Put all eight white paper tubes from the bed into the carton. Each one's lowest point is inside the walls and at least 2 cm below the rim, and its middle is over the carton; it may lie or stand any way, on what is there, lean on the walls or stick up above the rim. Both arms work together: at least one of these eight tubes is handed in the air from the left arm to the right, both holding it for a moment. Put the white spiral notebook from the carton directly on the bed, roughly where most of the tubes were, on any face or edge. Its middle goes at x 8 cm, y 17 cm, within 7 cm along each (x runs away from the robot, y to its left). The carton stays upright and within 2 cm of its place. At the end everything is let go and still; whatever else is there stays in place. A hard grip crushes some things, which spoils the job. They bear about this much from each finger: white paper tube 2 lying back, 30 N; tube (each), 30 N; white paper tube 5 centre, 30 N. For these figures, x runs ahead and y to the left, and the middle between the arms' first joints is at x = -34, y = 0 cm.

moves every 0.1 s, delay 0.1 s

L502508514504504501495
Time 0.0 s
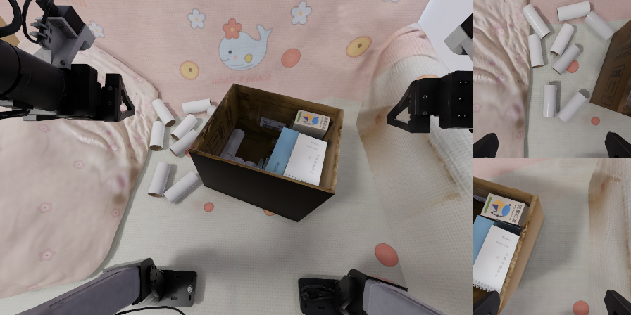C560 R573562303502587549600501495092 L441563311505588547600497496092

L505516528509507502495
L509538537509518504494
L514549541509529505494
L515556543508536505494
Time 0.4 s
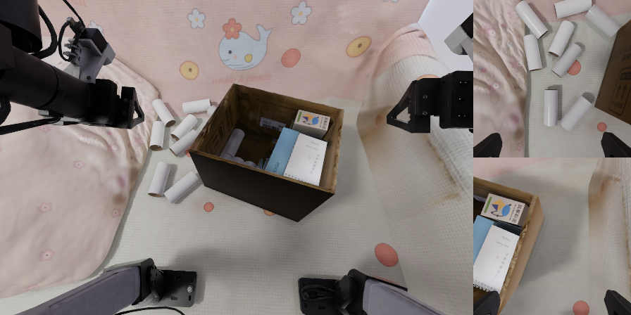C560 R573562303502587549600501495092 L442575317507589545599498488085

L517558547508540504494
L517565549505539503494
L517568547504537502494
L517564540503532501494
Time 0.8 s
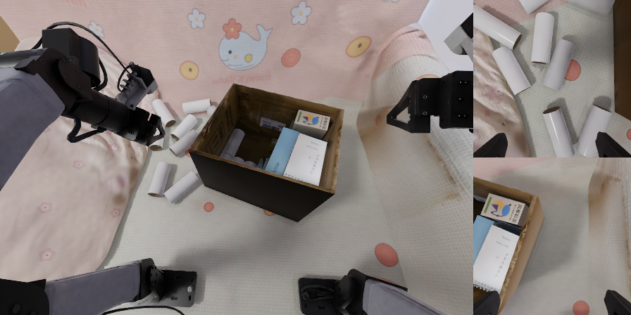C560 R573562303502587549600501495092 L444599327518591538590501456076

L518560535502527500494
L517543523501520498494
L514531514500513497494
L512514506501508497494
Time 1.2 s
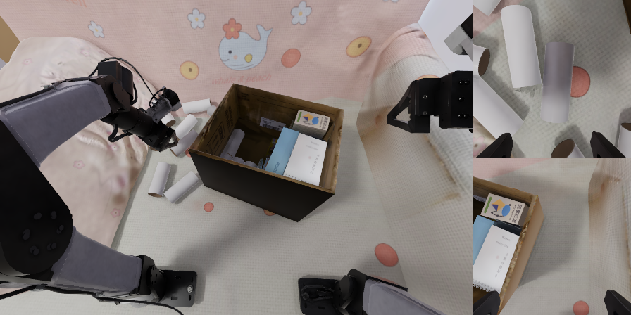C560 R573562303502587549600501495092 L447619336524592530578500437067

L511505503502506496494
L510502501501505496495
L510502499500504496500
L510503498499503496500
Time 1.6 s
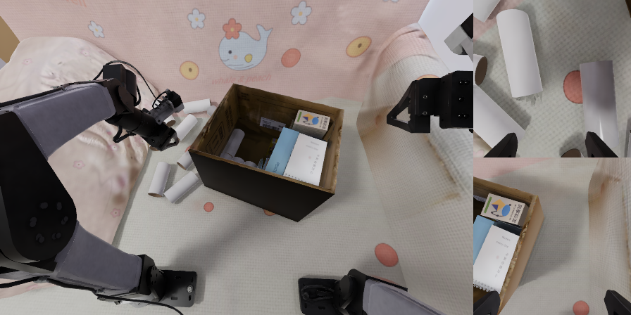C560 R573562303502587549600501495092 L447621337525592531576501435059

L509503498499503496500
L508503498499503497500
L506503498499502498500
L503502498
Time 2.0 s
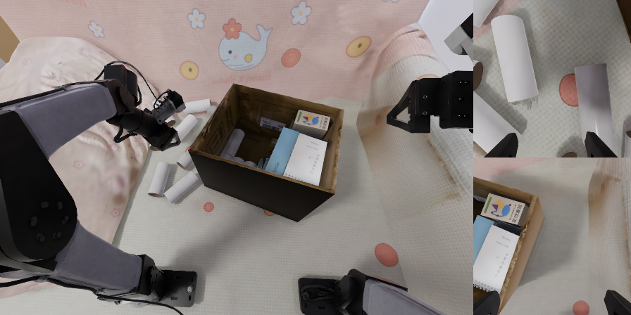C560 R573562303502587549600501495092 L449621337528591530574499433059

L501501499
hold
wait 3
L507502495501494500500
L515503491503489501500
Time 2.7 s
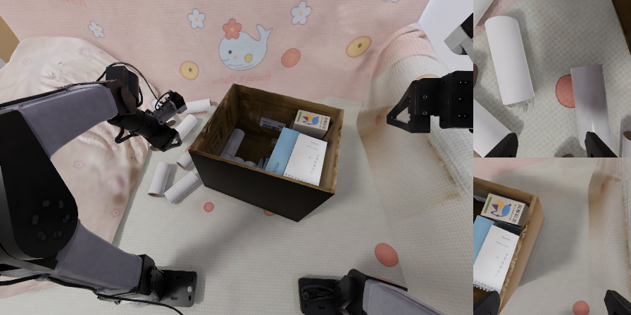C560 R573562303502587549600501495092 L450622337529591529574498433059

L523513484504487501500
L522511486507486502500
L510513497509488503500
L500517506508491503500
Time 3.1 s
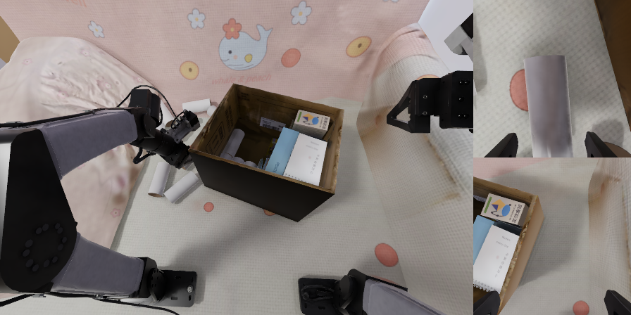C560 R573562303502587549600501495092 L460632326529592525577493436059

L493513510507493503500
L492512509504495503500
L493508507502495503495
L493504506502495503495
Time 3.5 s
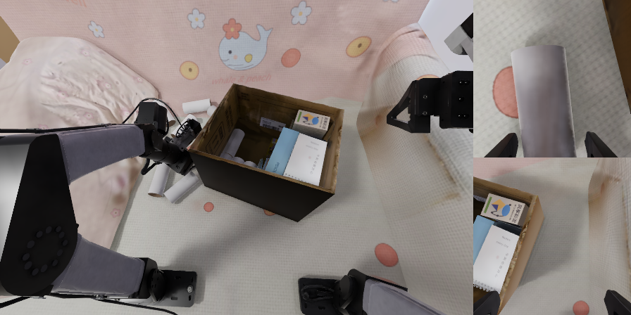C560 R573562303502587549600501495092 L461637326528592529579495439058

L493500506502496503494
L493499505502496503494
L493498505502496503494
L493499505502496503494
